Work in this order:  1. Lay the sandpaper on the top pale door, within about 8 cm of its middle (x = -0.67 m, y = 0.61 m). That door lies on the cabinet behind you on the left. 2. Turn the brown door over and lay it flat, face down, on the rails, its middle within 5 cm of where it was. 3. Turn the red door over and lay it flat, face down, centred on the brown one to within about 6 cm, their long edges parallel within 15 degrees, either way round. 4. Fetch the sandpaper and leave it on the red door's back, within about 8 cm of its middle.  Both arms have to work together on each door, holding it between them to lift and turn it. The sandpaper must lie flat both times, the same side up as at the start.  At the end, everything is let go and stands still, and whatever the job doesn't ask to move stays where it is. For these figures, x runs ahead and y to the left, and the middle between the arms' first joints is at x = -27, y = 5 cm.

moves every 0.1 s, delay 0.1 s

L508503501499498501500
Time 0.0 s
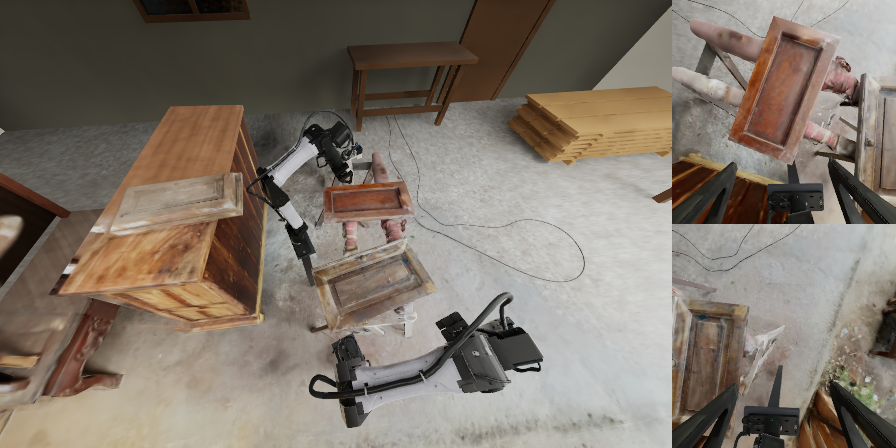C556 R587656258542588522544501410092 L512656417542588520542501409092

L516505501498496502500
L531510501498493502500
L541509501499489502500
L553510499501484501495
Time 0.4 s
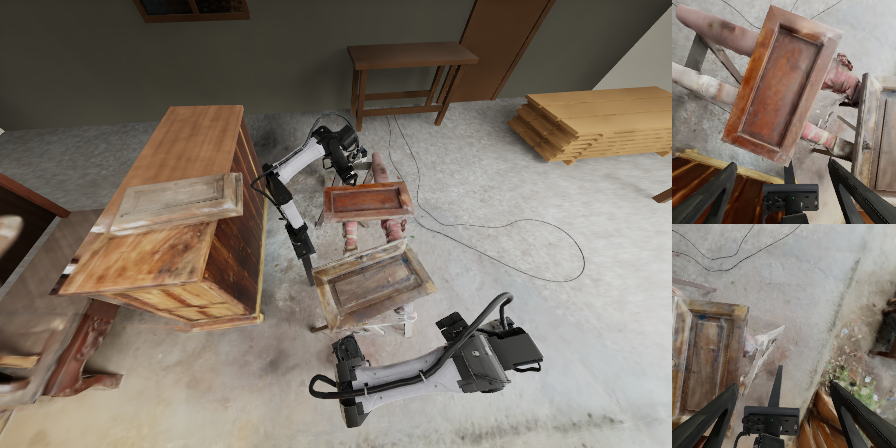C556 R587656258542588522544501410092 L518660416537591517544499410092

L561513498502480500495
L568520493504476499490
L571524490505473499492
L571528484508471497489
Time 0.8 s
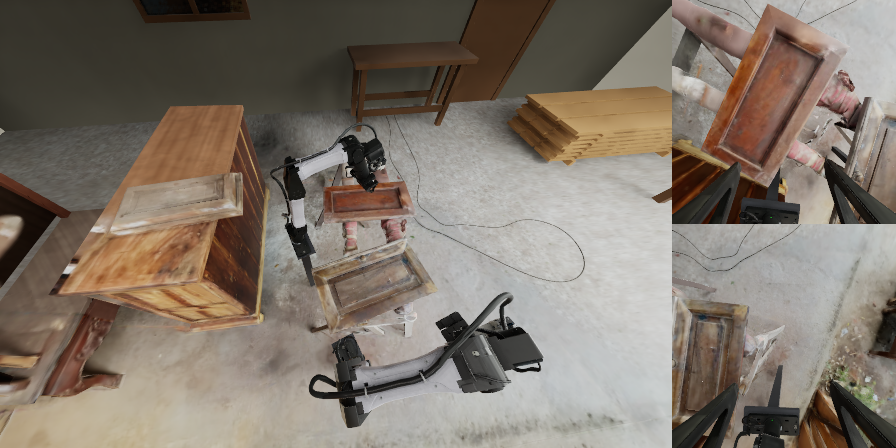C556 R587656258542588522544501410092 L539669412530593522555502417082

L571530482510470494492
L565531478512471491490
L562530477514472489493
L553528478514474487492
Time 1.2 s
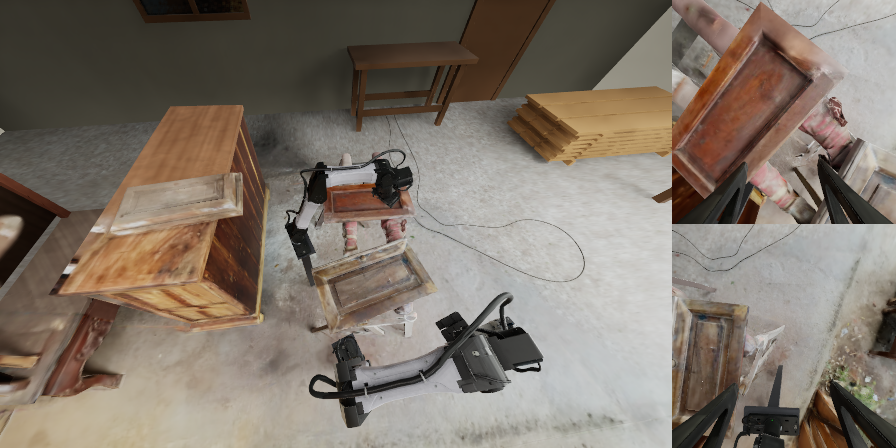C556 R587656258542588522544501410092 L562684403523591536573509432068

L548526479515476485495
L540522482514479485500
L536518483513482485500
L530514486512486485500
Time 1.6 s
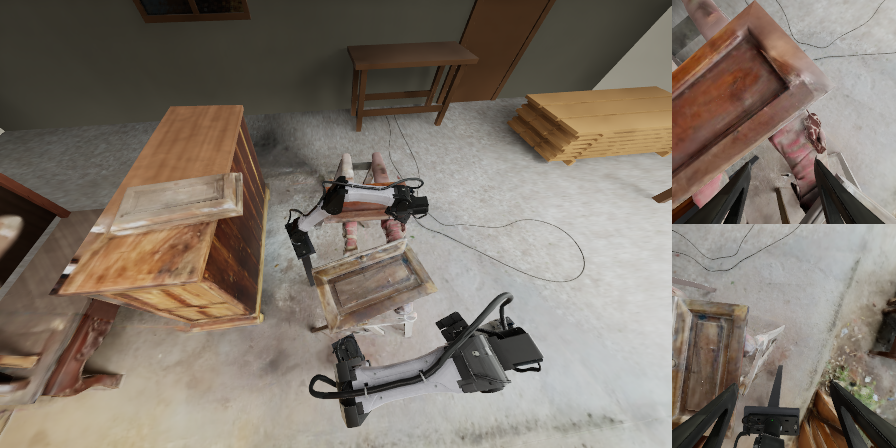C556 R587656258542588522544501410092 L577698393521583551585510448062

L525511487510488486500
L519505491509491488500
L516502493507493490500
L512497497506495492500
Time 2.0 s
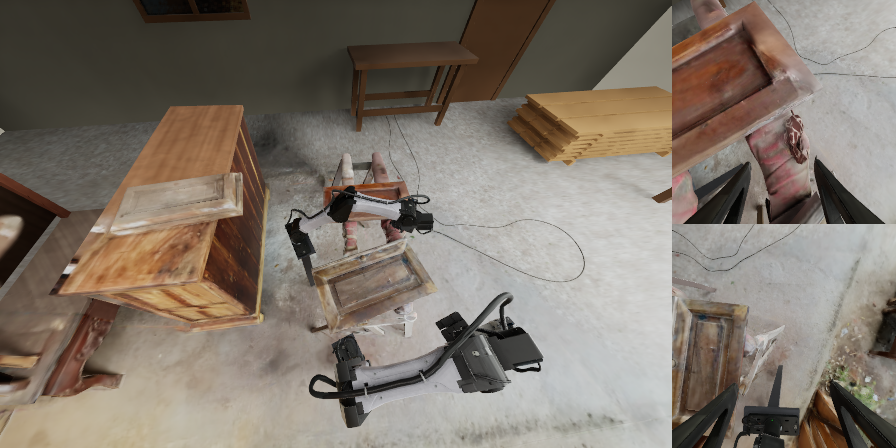C556 R587656258542588522544501410092 L583704388523577560590506457062

L509494499504497494500
L507492500504498495500
L507493500503499496500
L507493499503499496500
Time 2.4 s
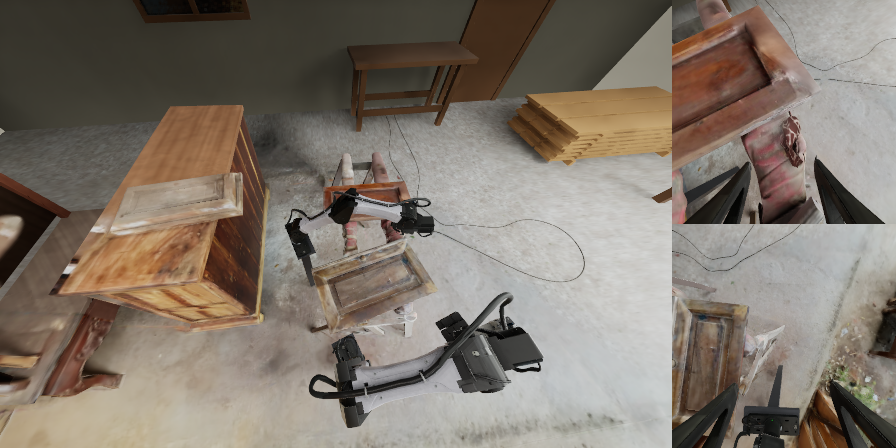C556 R587656258542588522544501410092 L584705388524575562592504460062

L507494499503500497500
L504496499
L502498499
hold
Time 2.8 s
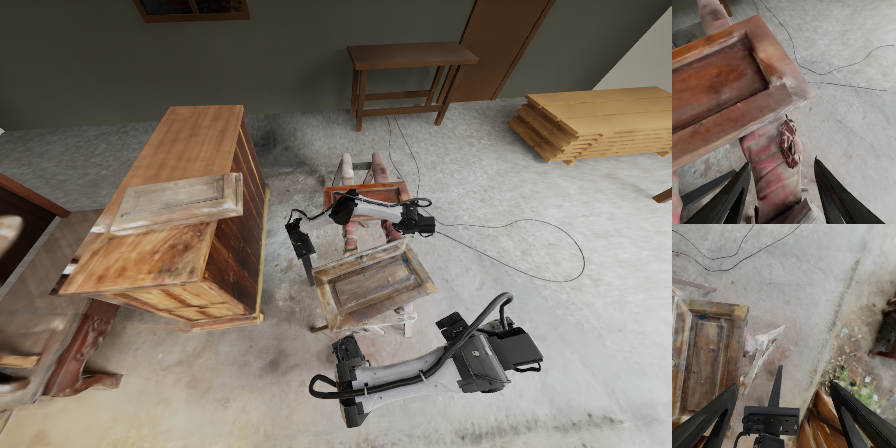C556 R587656258542588522544501410092 L585703388525573564592502461062

hold
hold
hold
L502507501499499500500
L503514503499498500500
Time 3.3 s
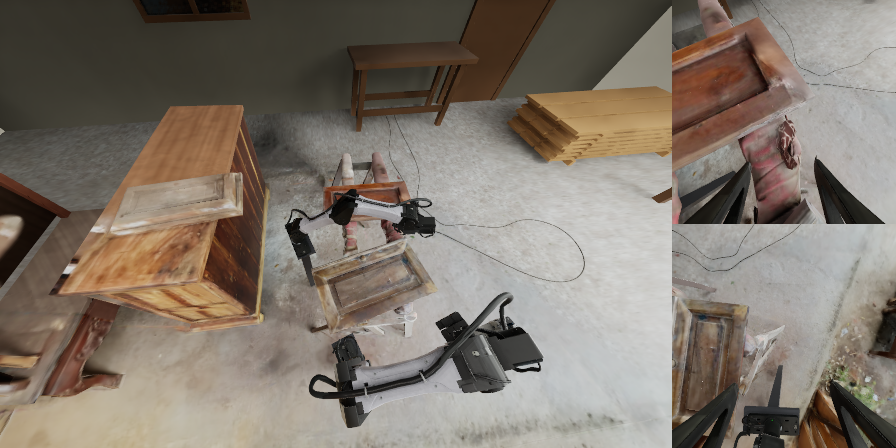C556 R587656258542588522544501410092 L586703388526572564592502461062

L504524506499496500500
L504529509499495500500
L503529512499496500500
L502526513500497501500
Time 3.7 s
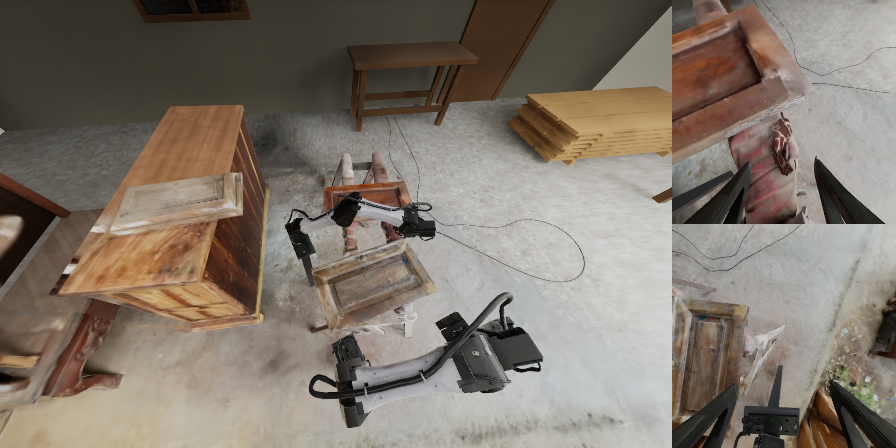C556 R587656258542588522544501410092 L588710388526572564593501462062

L497521515500497503500
L494521517500498504500
L494516515500498503495
L492512513500498504495
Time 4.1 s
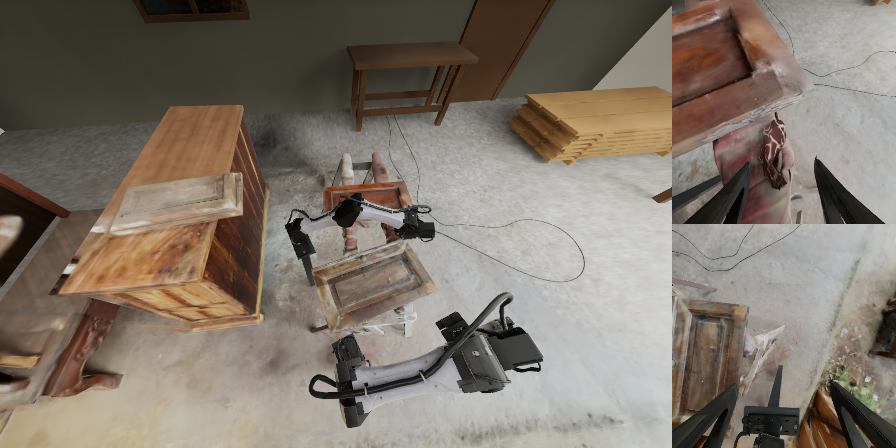C556 R587656258542588522544501410092 L590715389526572564593499464060

L493506510500499503492
L494506510500499503492
L494506510500499503492
L494505510500499503492
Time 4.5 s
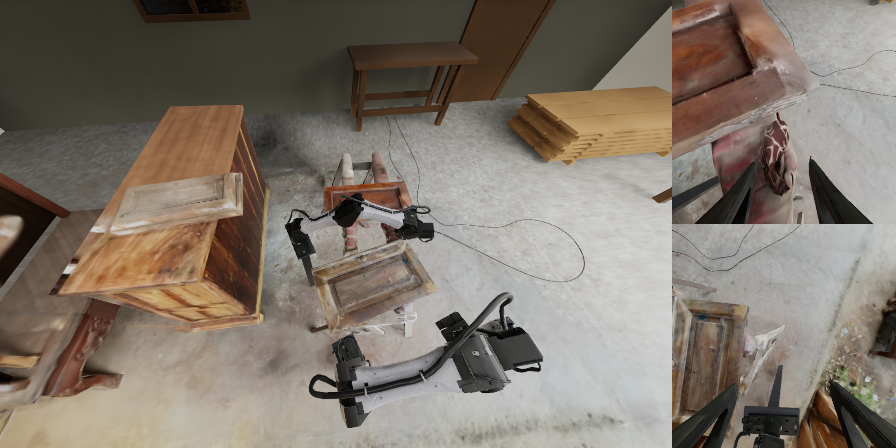C556 R587656258542588522544501410092 L590716390526572564593499464050

L495504508500499503492
L497501505500500502492
L498499501500501501492
L498500499500501501492
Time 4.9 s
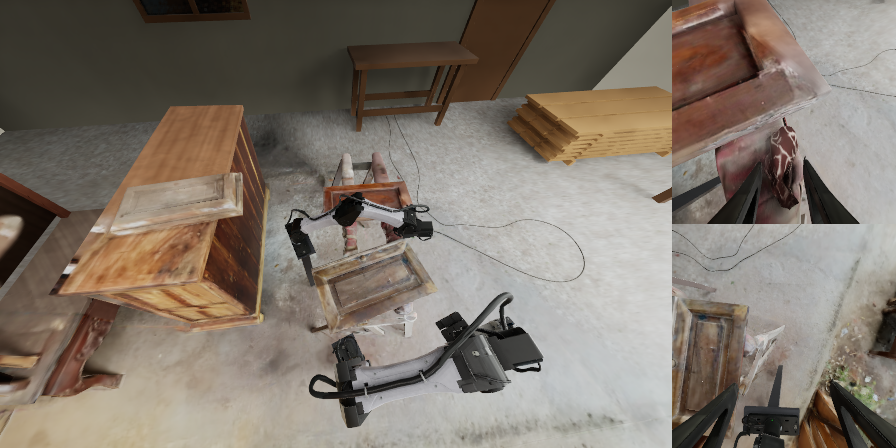C556 R587656258542588522544501410092 L588717392523572565594502465038

L500498499499500500492
L502495499499500499492
L502495499499500498492
L503495498499500498492
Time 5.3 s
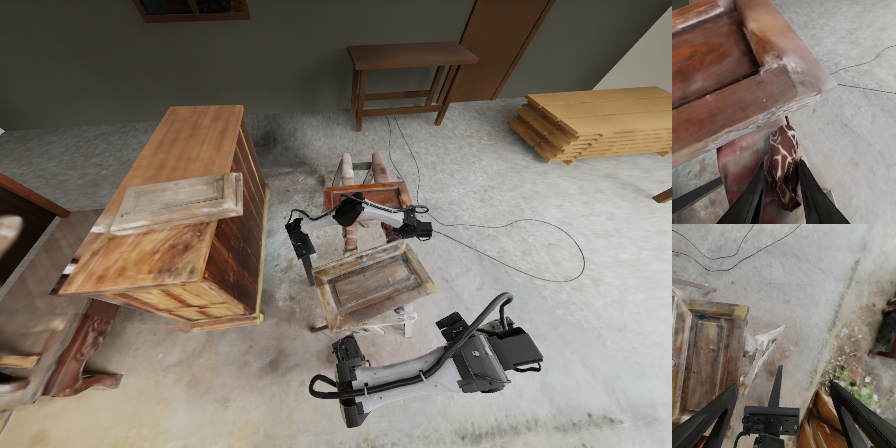C556 R587656258542588522544501410092 L588718392522573565593503465031

L502495499499500499492
L502495499499500498492
L503495499499500498495
L501496499500500499506
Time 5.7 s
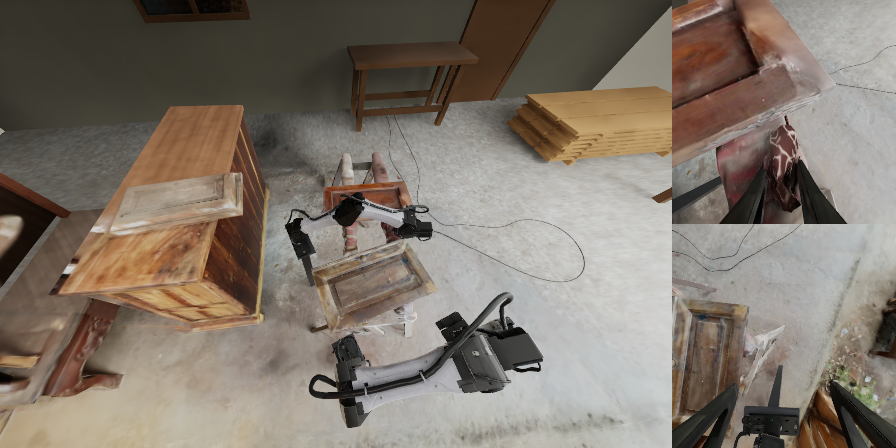C556 R587656258542588522544501410092 L588718392522573565593503464028

L501490499
L500484498
L500473496
L500465494
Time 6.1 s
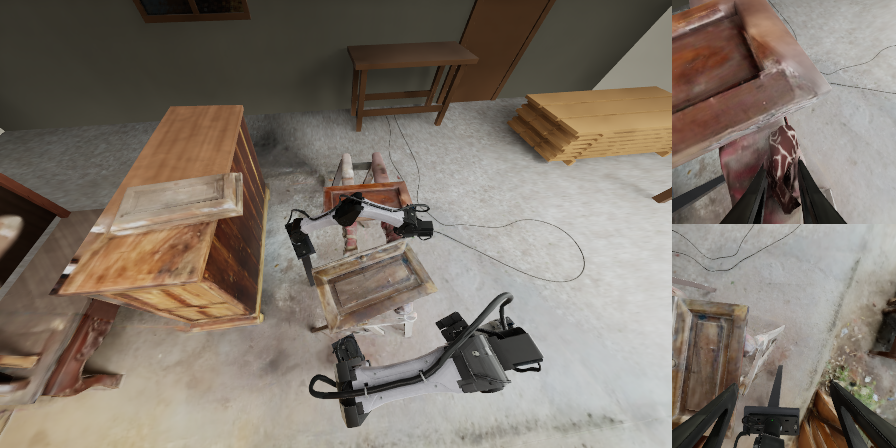C556 R587656258542588522544501410092 L588715392522573565593503464028

L502472494500500497500
L504485495500500496500
L501498496
L500499496
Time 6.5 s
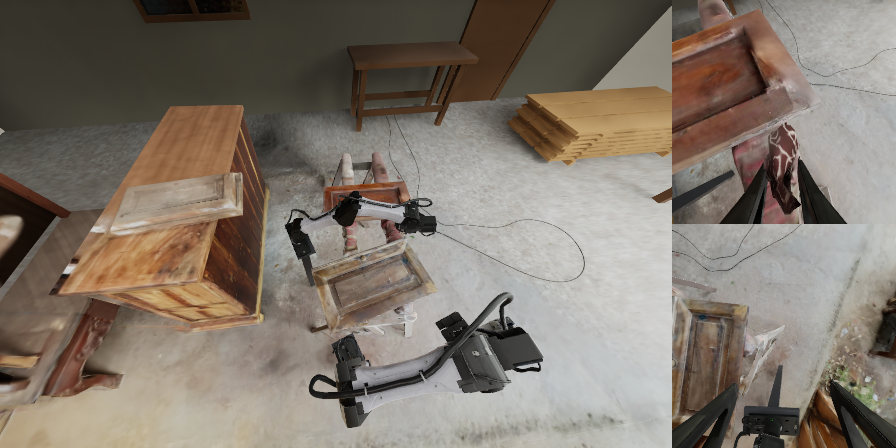C556 R587656258542588522544501410092 L588708392523573565593502464028

L499499497
L500499497
L500499497
L499499497
L500499497
L500499497
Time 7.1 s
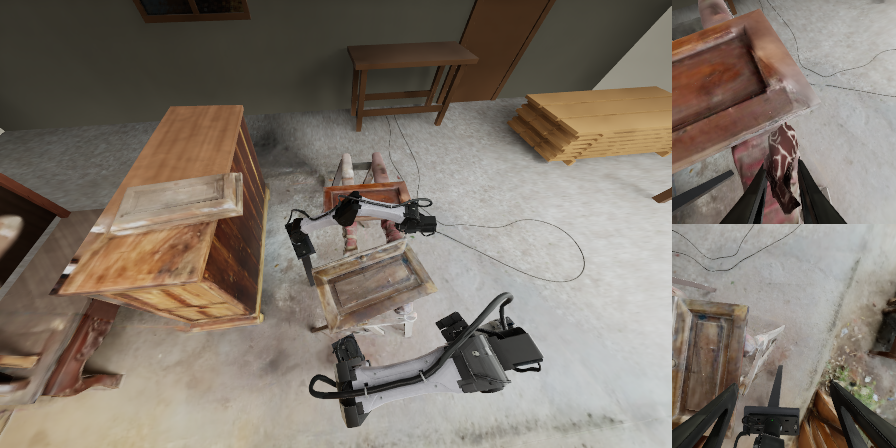C556 R587656258542588522544501410092 L588708392523573564594502465028

hold
hold
hold
hold
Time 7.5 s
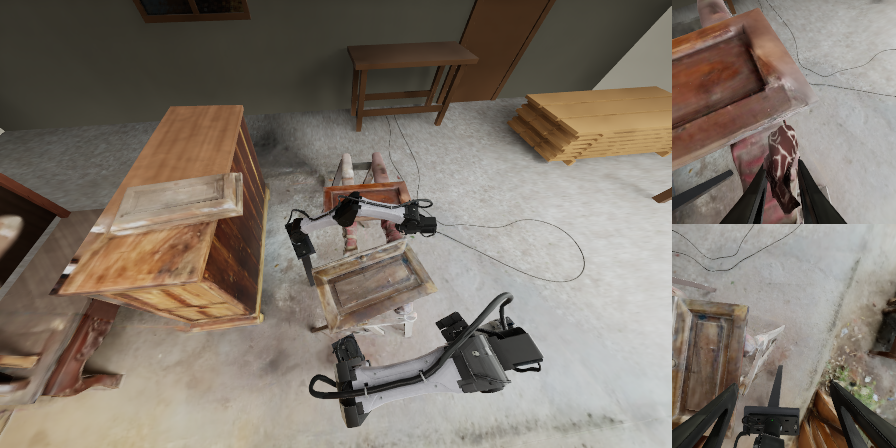C556 R587656258542588522544501410092 L588708391523573565594501465028

hold
L496495508500498500500
L492490516500496500500
L485481528500493500500
L479473538500490500500
L470466554500487499500
L465463561500484499500
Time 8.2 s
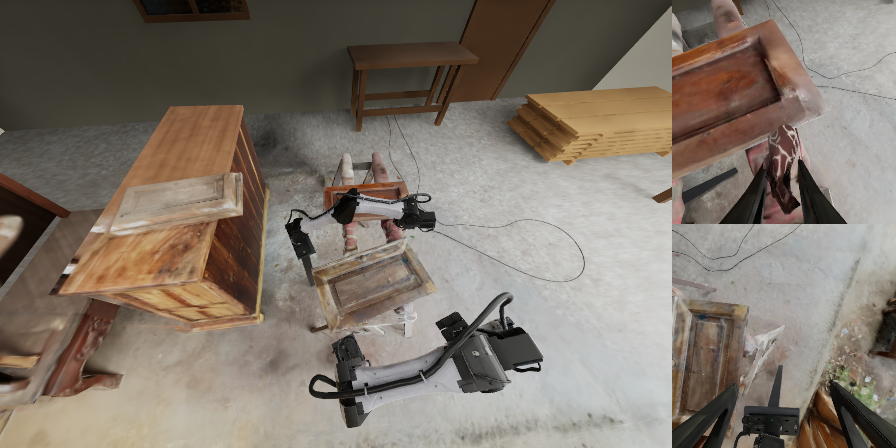C556 R587656258542588522544501410092 L584702397519573566595503470028

L456460566500483500500
L451459568500482499500
L446458568500483499500
L442459567500483500500
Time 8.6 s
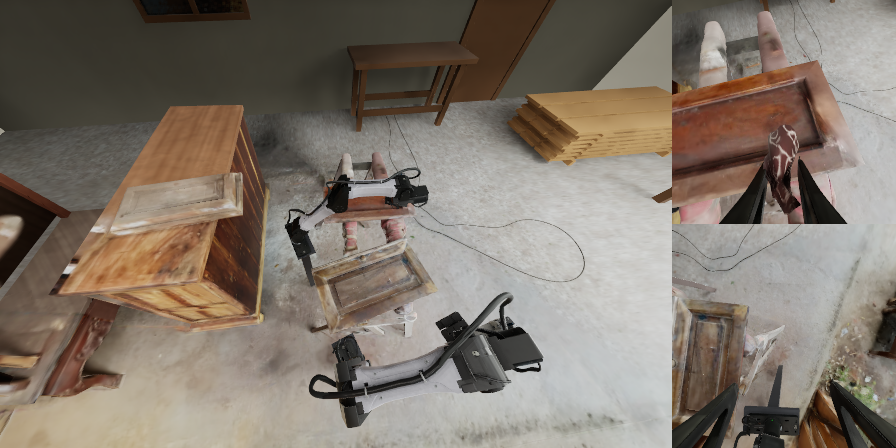C556 R587656258542588522544501410092 L570688417507573568599502487028

L438462563500484501500
L436465560499484501500
L431467556499485502500
L429468554499486502500
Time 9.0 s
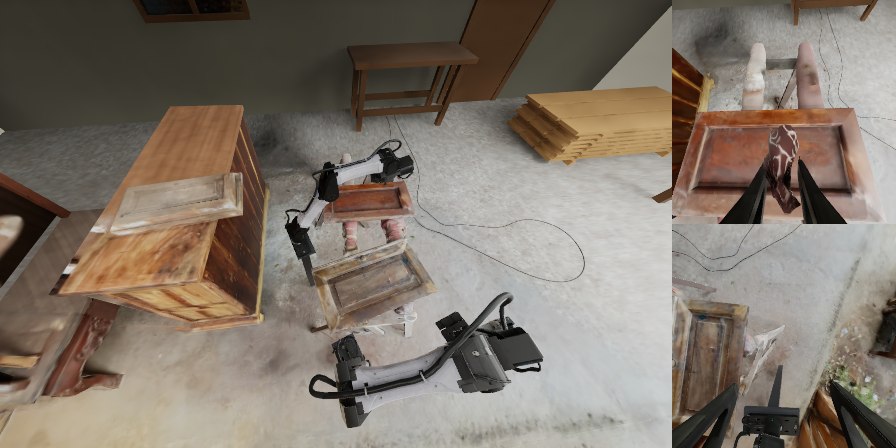C556 R587656258542588522544501410092 L550672438495572569600500508028

L426470549499487502500
L424472545498488503500
L421475539497489503500
L420477536496489503500
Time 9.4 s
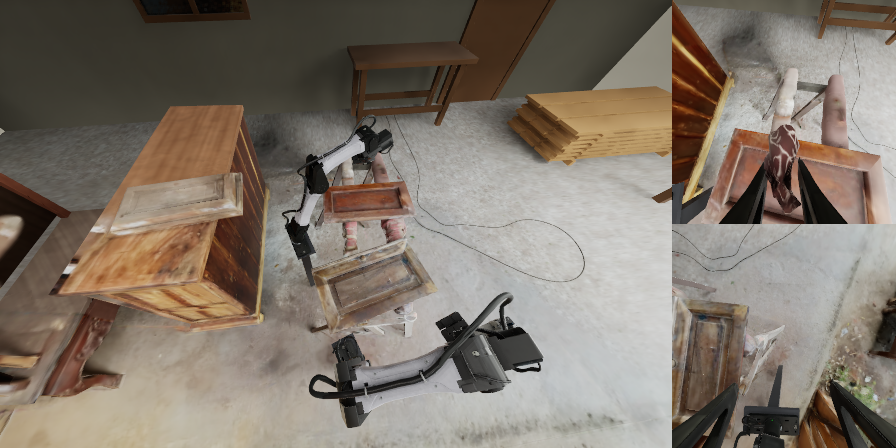C556 R587656258542588522544501410092 L524659455483571568596498527029

L418479530496490503500
L418480527496490503500
L416481521496491502500
L415483518495491502500
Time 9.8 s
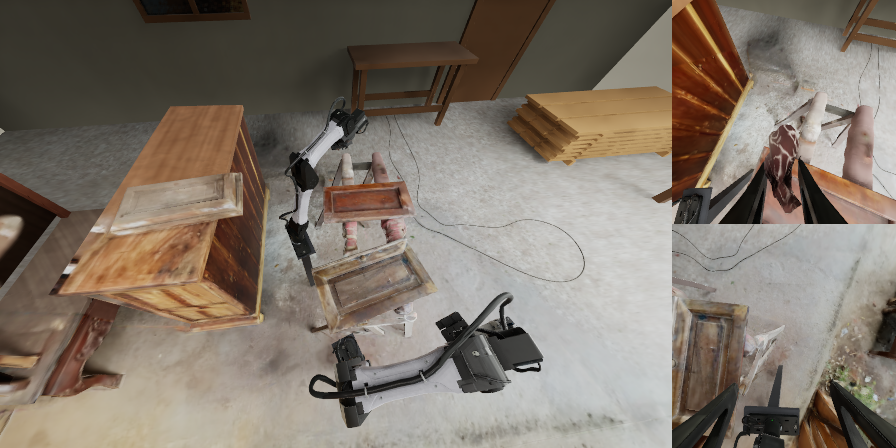C556 R587656258542588522544501410092 L492648467470571564589498545029

L414484511495491502500
L415486507495491501500
L415485501495491500500
L415484496496491500500
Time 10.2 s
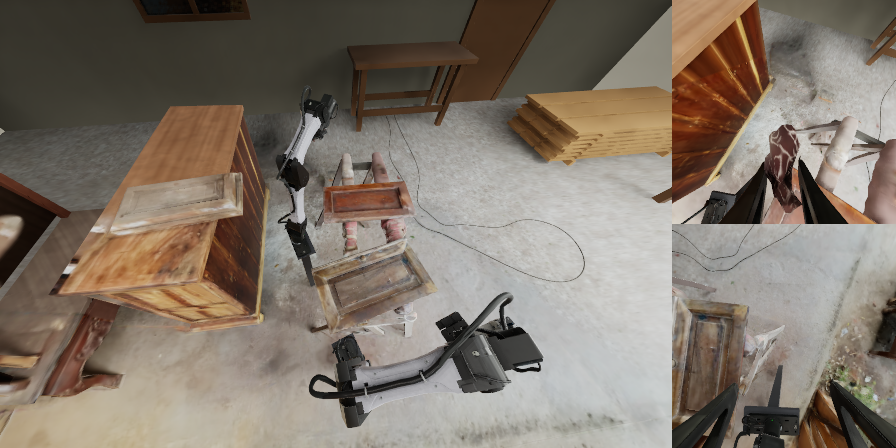C556 R587656258542588522544501410092 L464642470459571557581500558029

L416485489497491500500
L417486485497491499500
L418487479498491499500
L419489475498491499500
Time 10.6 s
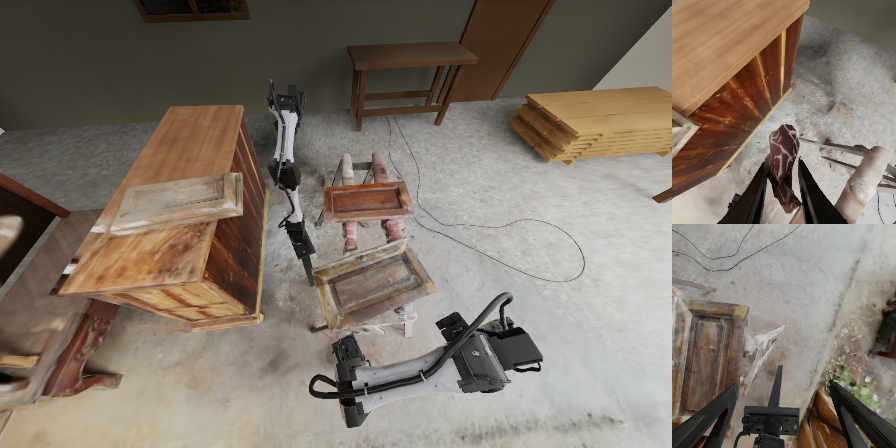C556 R587656258542588522544501410092 L433636466449572548569500573029

L422492470498491498500
L423492468499491498500
L426494464499491498500
L427496462499491499500
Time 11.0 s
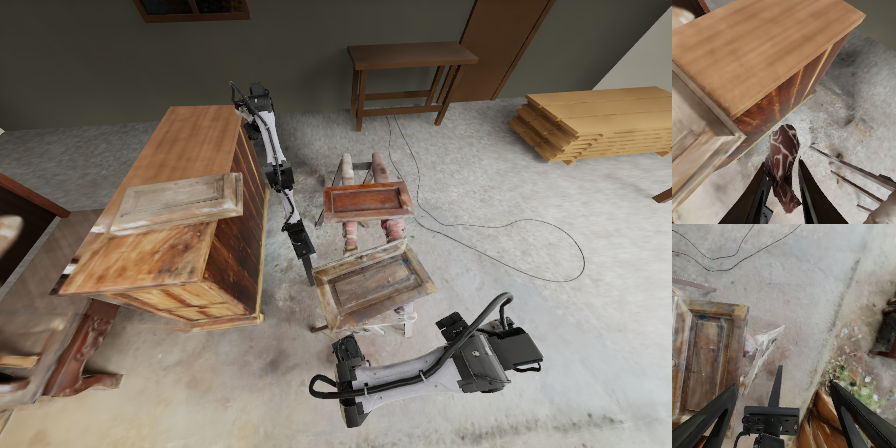C556 R587656258542588522544501410092 L403632452441572535552501585030

L428501459499491499500
L428505458499491498500
L430511454498492497500
L430514454499493497500
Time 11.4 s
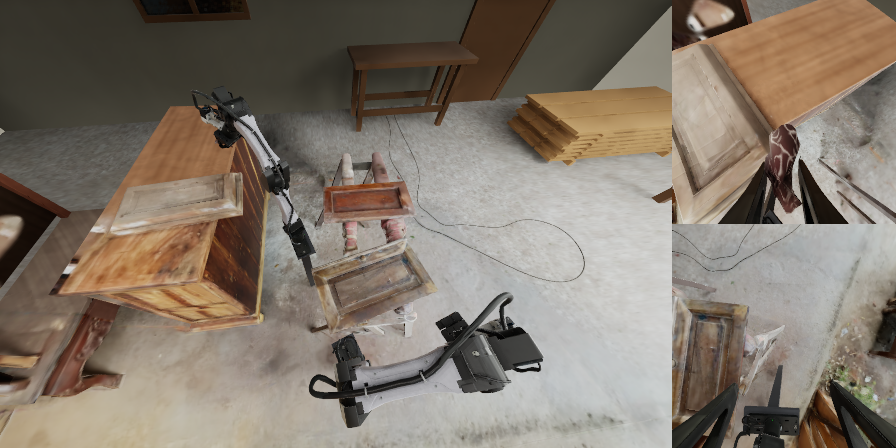C556 R587656258542588522544501410092 L379629433434571523534501594030

L432520452499494496500
L433525449499495496500
L438530450499496496500
L442537451499497494500
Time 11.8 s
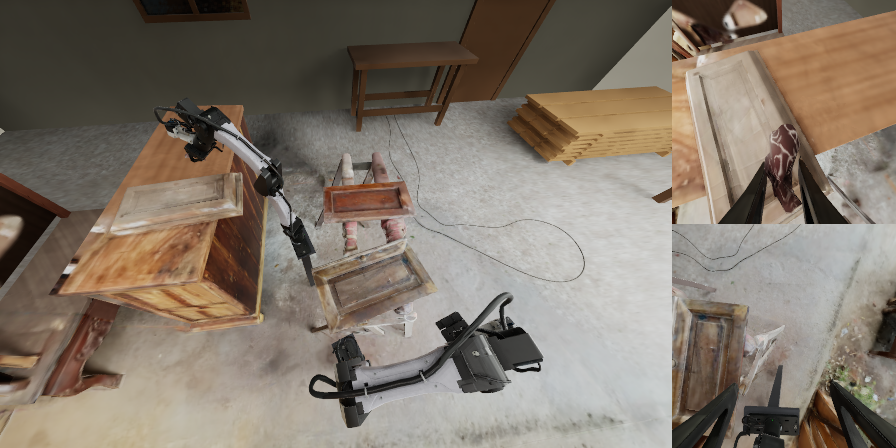C556 R587656258542588522544501410092 L357631411429569511516501599030

L449544457499499493500
L453547461500499493500
L463551472500501494500
L469552480501502494500
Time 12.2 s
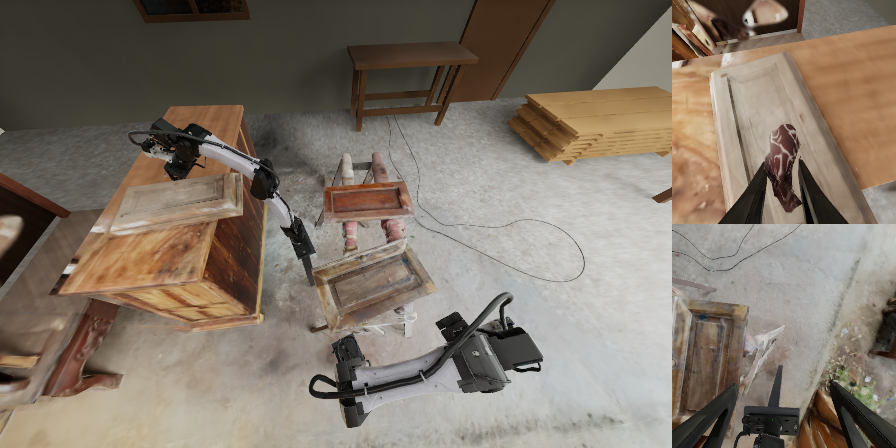C556 R587656258542588522544501410092 L341639394428570504507501600030

L481550491501504494500
L489539498501505496500
L496529502501505497500
L500518502502504499500
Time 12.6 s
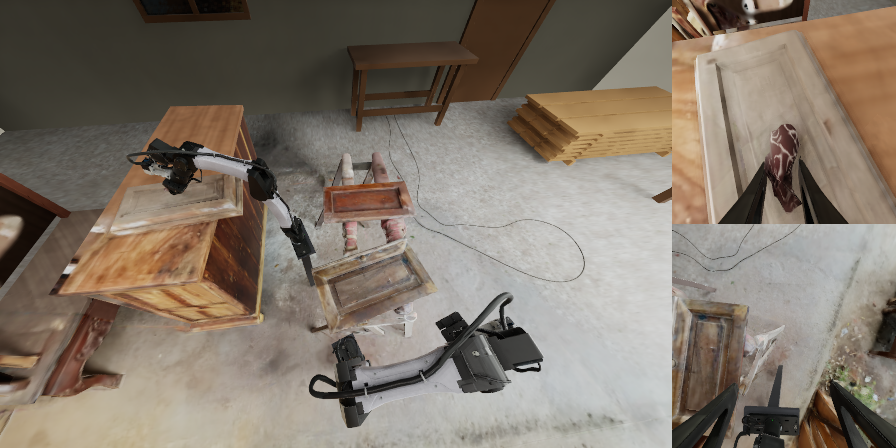C556 R587656258542588522544501410092 L334655391432574503507502600030

L501508502502504500514
L501504502502504500511
L499504502502504500505
L499505501502503500500
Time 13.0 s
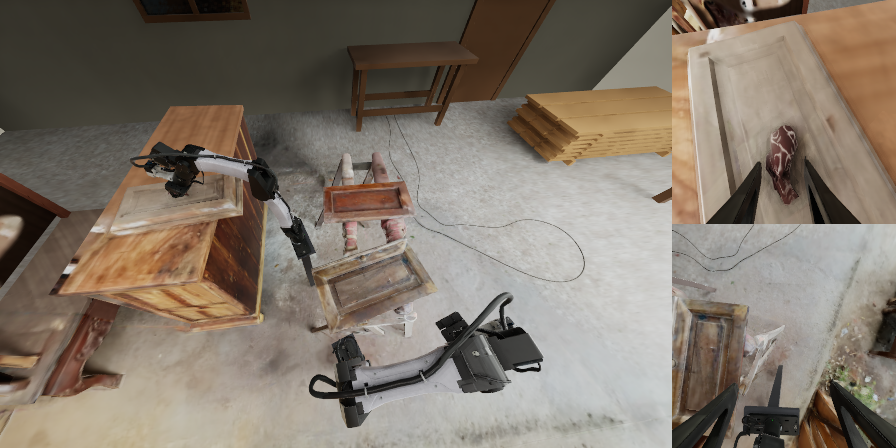C556 R587656258542588522544501410092 L335655391432573503507502600041

L499506501502503499500
L500505501502503499500
L499504500502503499516
L499503500501502500516
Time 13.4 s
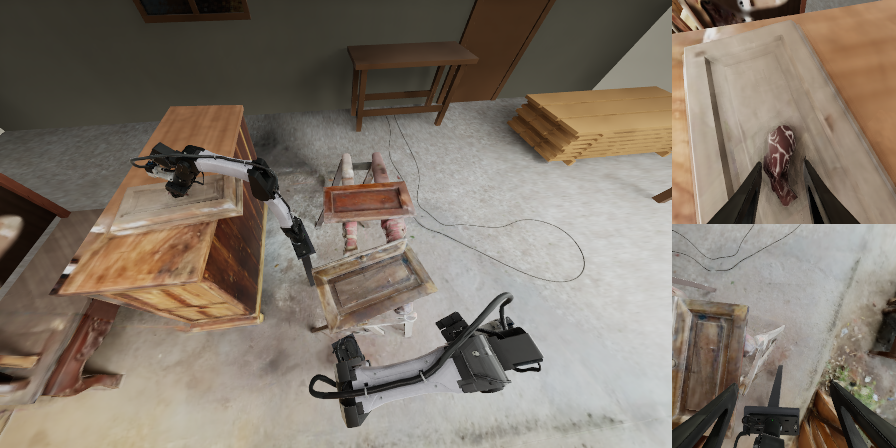C556 R587656258542588522544501410092 L335656391432573505509501600044

L499502500500501500508
hold
hold
hold
